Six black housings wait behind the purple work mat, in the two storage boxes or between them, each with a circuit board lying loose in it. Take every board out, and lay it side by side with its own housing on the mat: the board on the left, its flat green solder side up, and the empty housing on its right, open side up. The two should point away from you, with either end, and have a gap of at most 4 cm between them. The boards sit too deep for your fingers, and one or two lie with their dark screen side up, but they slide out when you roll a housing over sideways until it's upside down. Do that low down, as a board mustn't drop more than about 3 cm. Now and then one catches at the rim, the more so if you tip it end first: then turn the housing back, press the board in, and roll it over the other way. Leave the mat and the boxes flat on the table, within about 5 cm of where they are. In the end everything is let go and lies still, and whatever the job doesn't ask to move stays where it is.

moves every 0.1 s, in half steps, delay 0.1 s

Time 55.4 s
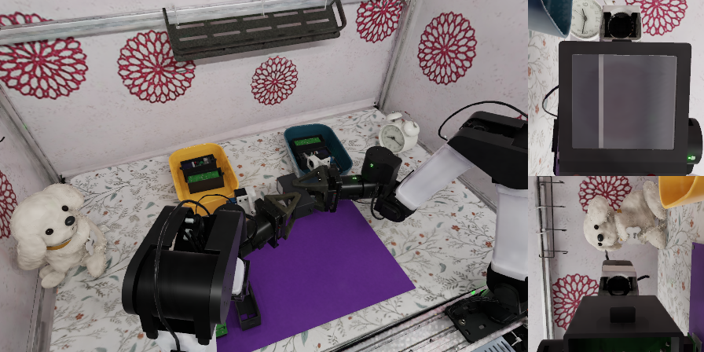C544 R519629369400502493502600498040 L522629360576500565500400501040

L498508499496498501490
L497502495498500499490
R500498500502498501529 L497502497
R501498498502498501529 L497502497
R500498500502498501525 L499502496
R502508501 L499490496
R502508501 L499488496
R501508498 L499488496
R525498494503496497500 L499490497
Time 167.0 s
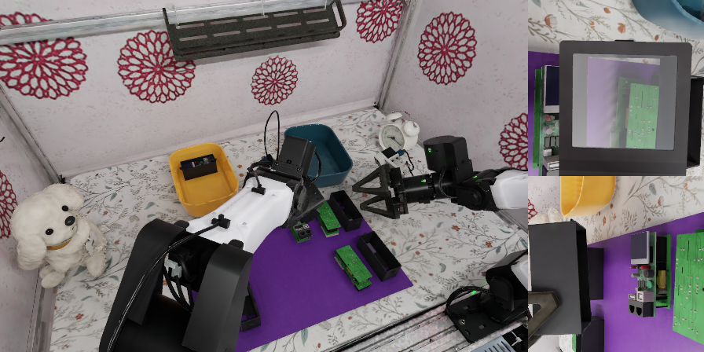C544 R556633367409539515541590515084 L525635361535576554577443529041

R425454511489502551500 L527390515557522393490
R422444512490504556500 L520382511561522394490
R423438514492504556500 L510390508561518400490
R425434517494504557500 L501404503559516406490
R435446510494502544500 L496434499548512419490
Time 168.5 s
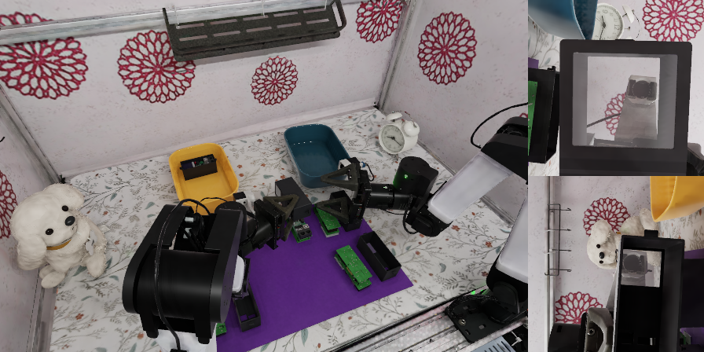C544 R534628367400502509502600499084 L522632362575506566500400508041

L501476496511500499490
L500488500506500500490
hold
L499504502
L499506502
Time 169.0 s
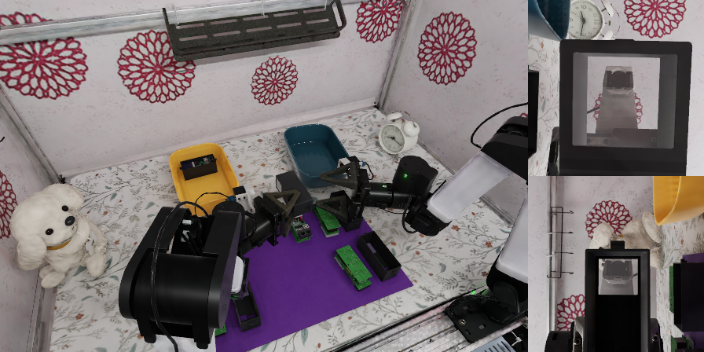C544 R534628368401501510501600499084 L522628361576500565499400501041

L499506502
L499506502
L499506502
L499506502
L499506502
L499504502
L499506502
R480512508497504497500 L499506502
R458524520494506494500 L499504502
R432520521494506494500 L499504502
R419514521496506494500 L499504502
R437500511499502497500 L499504502
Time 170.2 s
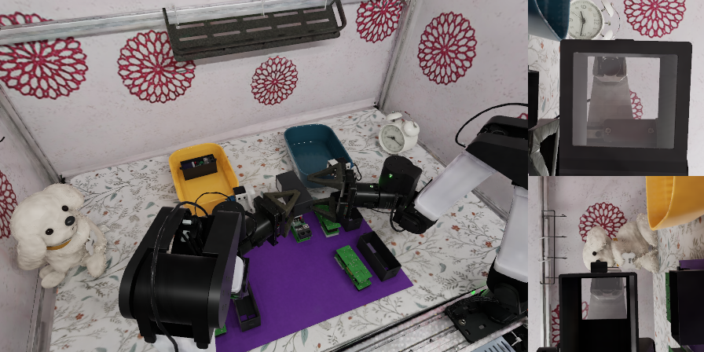C544 R526630370401503510503600497084 L522628361576501565500400501041

R458494505500500500500
R486500504500502500460
R497504503500502500460
R501506503498502499460
R501504503498502499460
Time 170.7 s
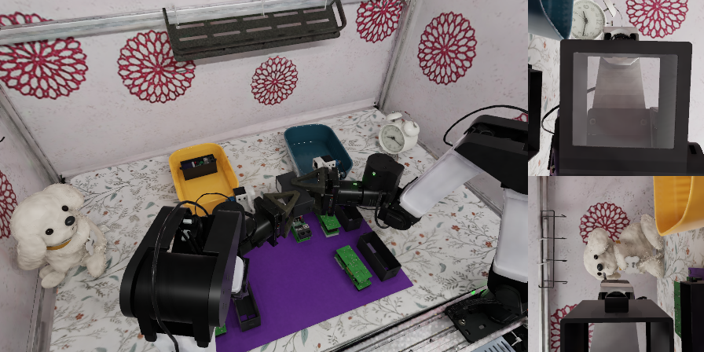C544 R518629370400502509502600498043 L522629361576501565500400502041

R501504503498502499460 L500496500
R501504503498502499461 L500496500
R501502503498502499461 L499496502
R502496501502502501490
R504490501503502503490
R504490501 L499496502502500501529
R504492501 L500496500502500501529
R504492501 L500496500500500500525
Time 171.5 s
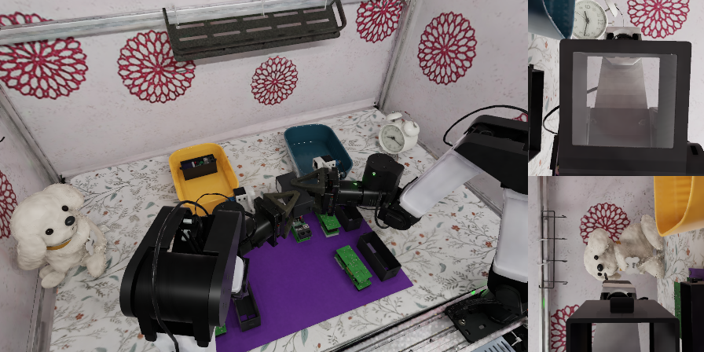C544 R518629370401502510502600498040 L522629361576501565500400502055

R504492499
R503492497
R503492497
R503492497
R503492497 L488498479499506504500
R503494497 L476498458497512508500
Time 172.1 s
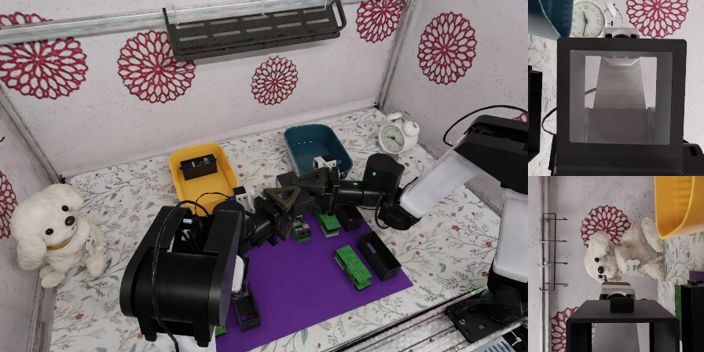C544 R519629371401502510502600498040 L522629361576501565500400502068

R510506491506504483490 L441524430483510526500
R518522485510508463490 L419556407464510543500
R532528467519510437490 L418568411454506569500
R541534453527512418490 L429578417444506587500
R551542441532514405490 L440580433437506599500
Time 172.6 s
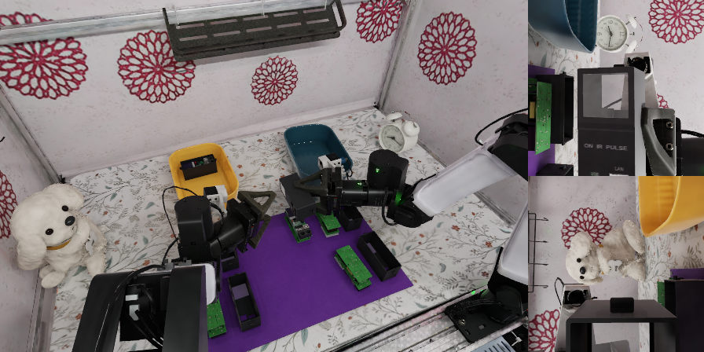C544 R521627367402515514515599504040 L506626354572518567520402505068

R558552441532516397490 L434570440437504612500
R558550446534518393490 L426566439436502620500
R563544450536518394490 L422568438433502623500
R566552448536516392490 L426568433432500621500
R572558450536516392490 L429568430433498612500
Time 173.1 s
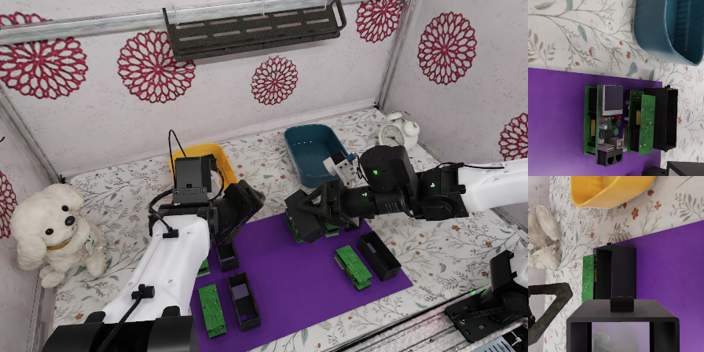C544 R524626351420555527560577522040 L497627353545566560568431525068

R569560451535514396490 L432564433438496602500
R566562455534512400490 L437546443447496596500
R558576460529508408490 L458526463462500576500
R550584464524506417490 L480514478474504559500
R551604481515504431490 L485514480480502540500
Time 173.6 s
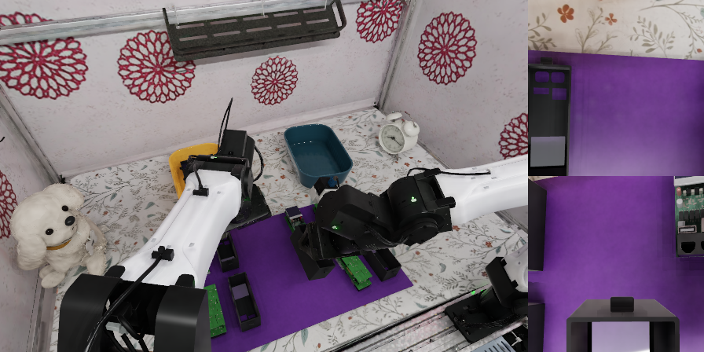C544 R525636336458582539589530533040 L491632349502592540593483534068

R550614496509502442490 L487514481485500527500
R541590510506504458490 L485514480486498516500
R528566516506504468490 L489514484487498513500
R520536515507504479490 L492512487489498509500
R516514514507502485490 L496514488489498507500
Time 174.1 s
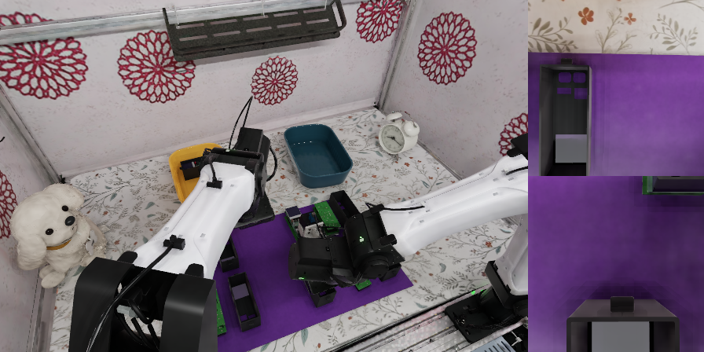C544 R528656332481589541594504535040 L490632348491593537594496533068

R514504515506502489490 L496512488492500506500
R514504515506502489490 L497508491495500503500
R511500512505504491515 L500502494
R509500511504504493515
R504500508504504493514
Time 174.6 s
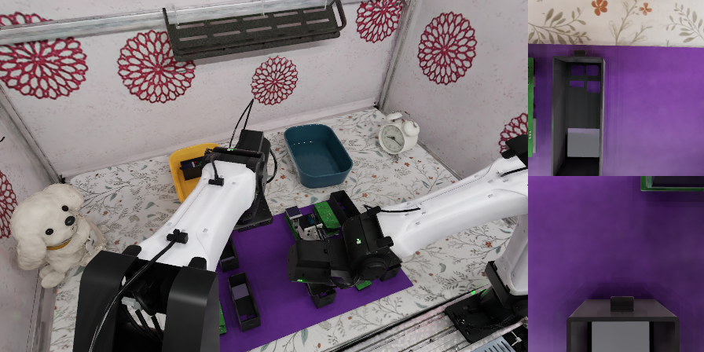C544 R528656333482589541594503535047 L489633346489594533594500533068

R500498506504504493500
R502498507504504493500
R508498507505502491500
R514498509505502491500
R514498509505502491500
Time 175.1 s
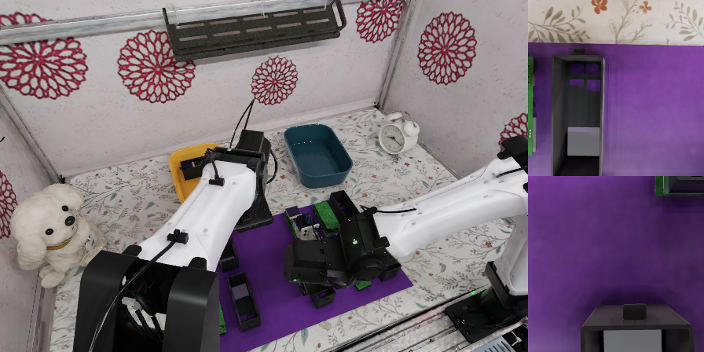C544 R526656333480589541594504535054 L489633346489594533594500533068

R514498509505504491500
R516500510506502489500
R515500507505502491500
R513500504503502492500
R511500504502502494500
R508500503
hold
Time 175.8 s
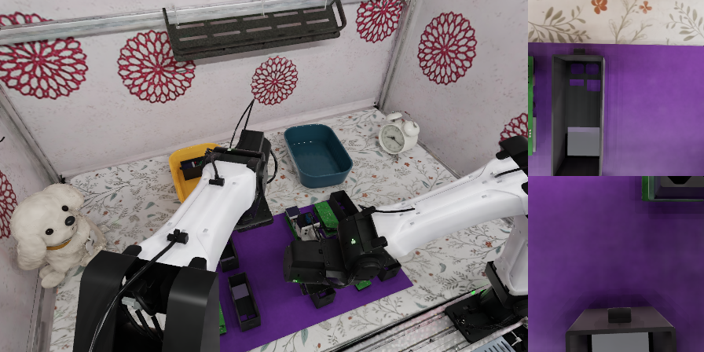C544 R528656333484589543594501534054 L489633346489594533594500533068

hold
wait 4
R498474499499500508500
R496446499498500518500
R485398495495496539500
R474354489492494556500
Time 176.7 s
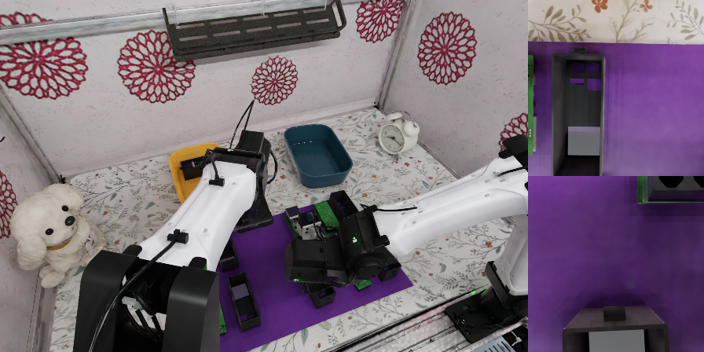C544 R528653334482588543594503534054 L489634346489594533594500533068

R478336497481484580500
R484340505470474595500
R508384520463464597514
R509408522461456599514
R516434520461448597507 L513504504497494501500
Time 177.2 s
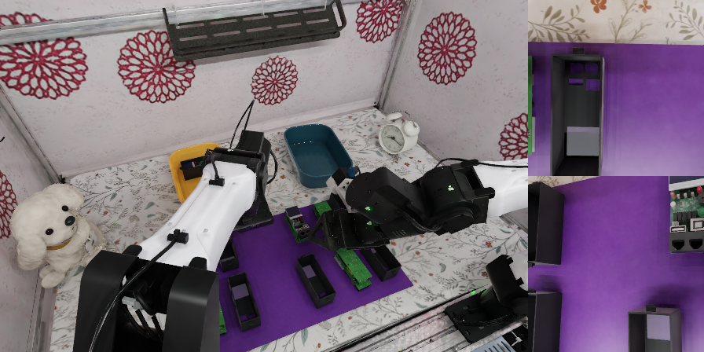C544 R532628339440574531580551532064 L489634346489594533594500533068

R521440520463444597500 L527510509495490503500
R526444528462444599500 L562512523494488504500
R535446533464446600500 L585514535494486506500
R547444541470450595500 L612514544496488507500
R559442543477454594500 L622516545497488508500
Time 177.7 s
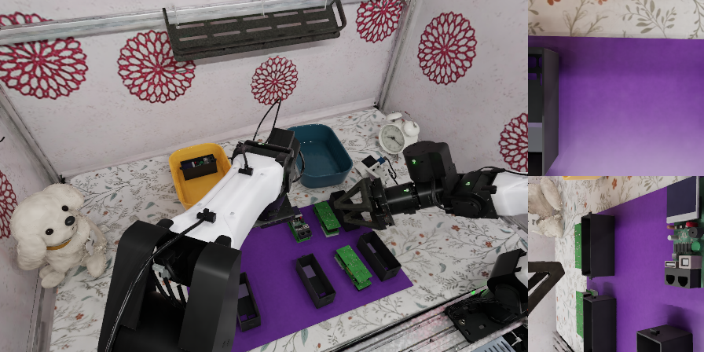C544 R545631356410542507543589513068 L503635350489594532594500533068

R556442548488470580500 L621528549501492504500
R552446553494484568500 L615542553503498503500
R544454538502488551500 L561566539
R538464525505492535500 L515580530503494505500
R524460498513488525500 L482562521503492505500
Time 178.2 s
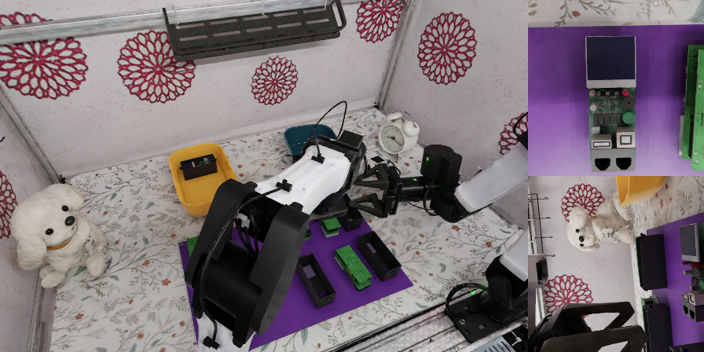C544 R554634372401510501510599491068 L528642358491594533596498529068

R508450475521486518500 L480544516503492505500
R504460474521486511500 L485524520503494505500
R506476477515490507500 L487518515500494506500
R505482479513490504500 L484520509497494508500
R507484479513492504500 L482520509497494508500
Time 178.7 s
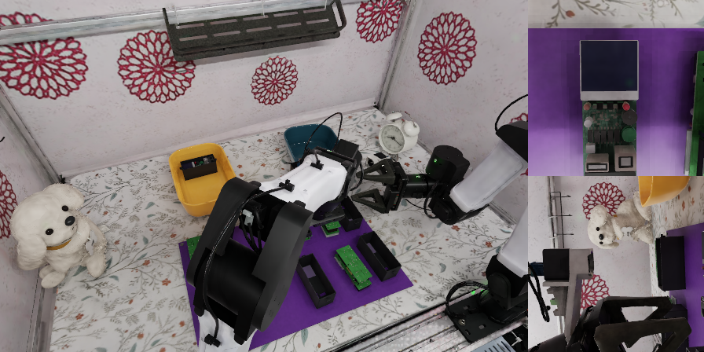C544 R556630373400503499503600493068 L528646359492594534595497531068

R506486483511494504500 L482518509497494508500
R504488489509496503500 L485514508498496506500
R501488496508498503500 L492504506
R500494500 L497498503
L501496503
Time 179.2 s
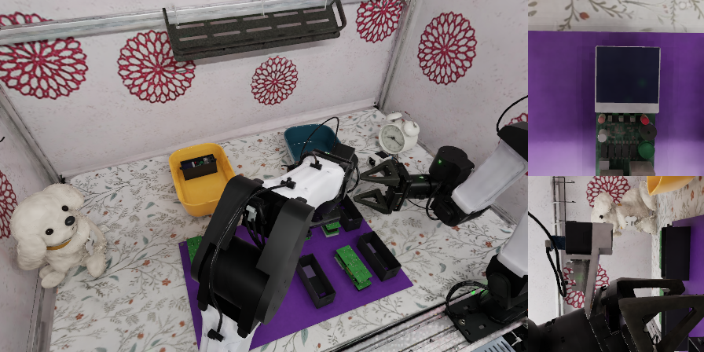C544 R556628370400501496501600498068 L526649360488594533595501533068

hold
hold
hold
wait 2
L500506513
L500510525500504500500
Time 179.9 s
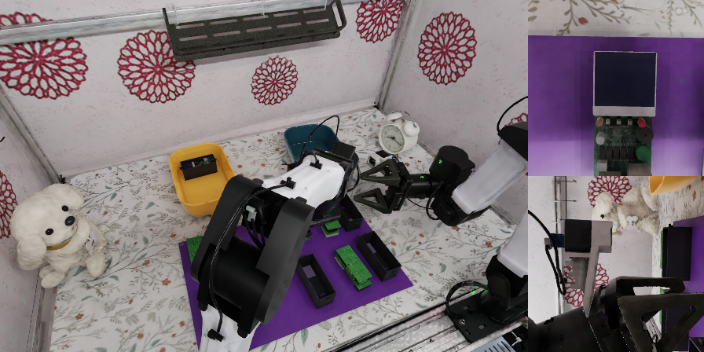C544 R556628370400501495501600499068 L526649360488594533595500533068

L497522546
L492530556503504499500
L492548550
L490562535501504498500
L495558521
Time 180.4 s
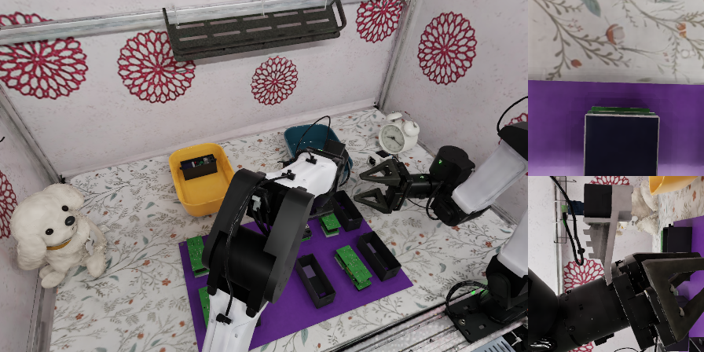C544 R556628370400501495501600499068 L524654369487593533594501534068

L496556511
L497540503496504499500
L498526499
L501516496497504497460
L503512497497504497460
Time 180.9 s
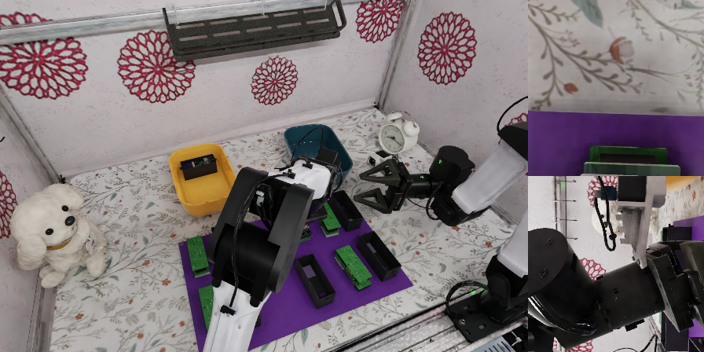C544 R556628370400501495501600499068 L522661371486593533594502534059

L504512495497504497460
L503512492496504499466
L503512492496504499466
L503512492496504499466
L503506492
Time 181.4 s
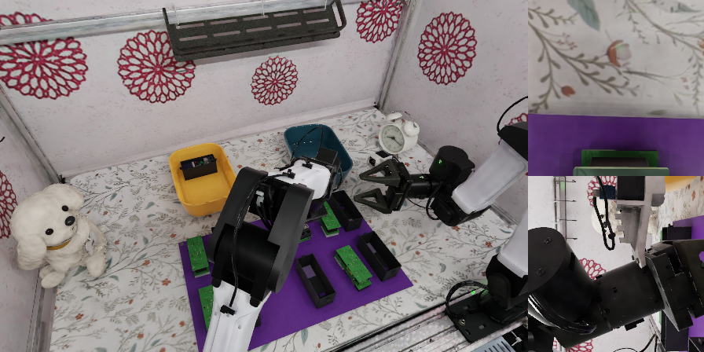C544 R556628370400501495501600499068 L522661371487593533594501534035

L504502495499504497490
L502502494
L502502494
L505466497506504494490
L508432503516504491490
L515380507528504480490
L523328514542504470490
L534294524554504446490
L539288530560506427490
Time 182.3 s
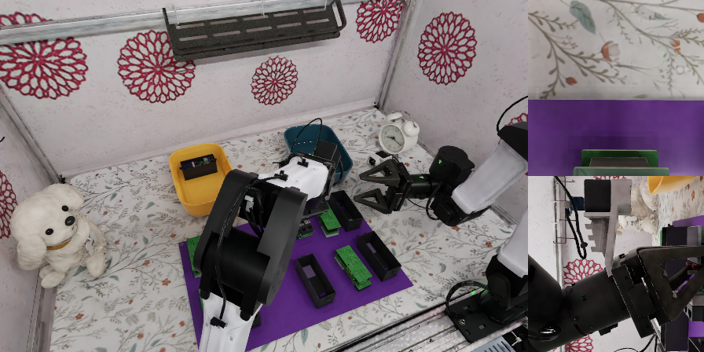C544 R556628370400501495501600499068 L523650370495591541594491532035

R493492502504506501517 L533334522554508415490
R485486506506514502517 L532374517548512408490
R470490501504520501509 L532406513542514406490
R458494494502522501500 L532410513542516406490
R448500485500522500500 L529400514547516404490
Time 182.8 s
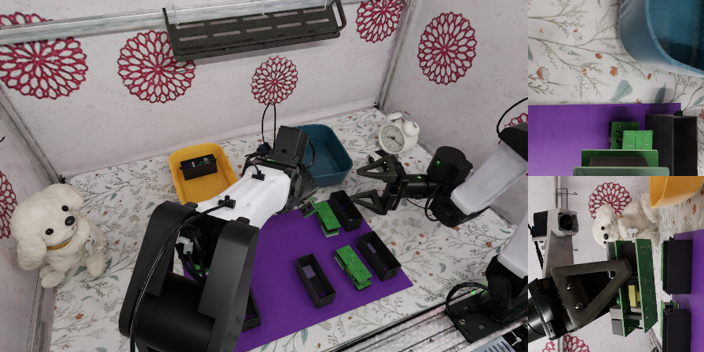C544 R553628371400500501500600500084 L523634370533574559579444526035

R446504484498524499500 L527388513551516403490
R446498480500522500500 L523396512550516403490
R447494476502520501500 L520404511549516405490
R453492471501514503500 L512406508548514408490
R456492466501506503500 L505414504546512412490
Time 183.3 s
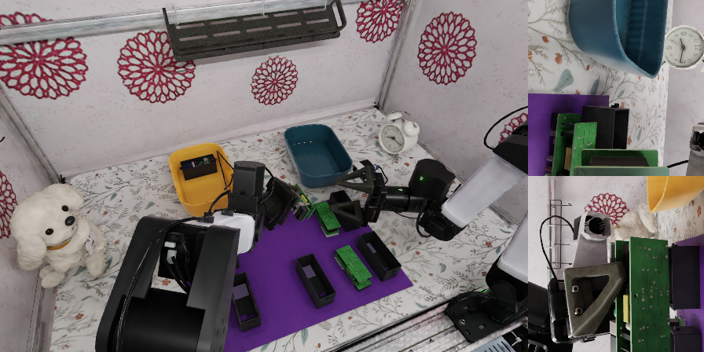C544 R541629364400502509502600498084 L521635370563541566539410519035

R472494476 L502430501539510429490
R484494484501502503500 L498436499534506442490
R496492494 L503426499534506461490
R497492495 L507422498532506473490
R497492495 L509420499531506483490
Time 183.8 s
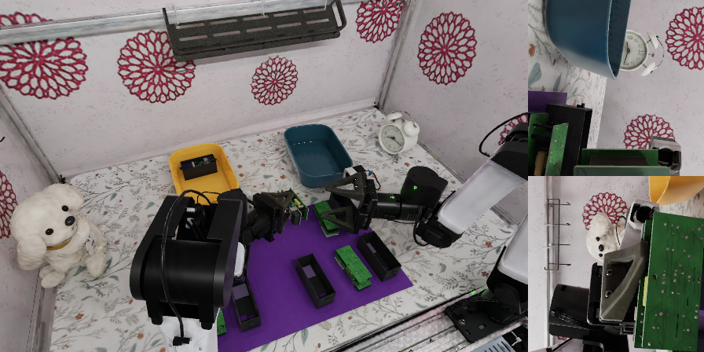C544 R536629361401502510502600498084 L519638370571514569506401515035

R498492493 L509432499527506490490
R498492493 L507448498522506492490
R498492493 L505456497516506495490
R498492493 L504462499515504494490
R499494496 L502470501511502497490
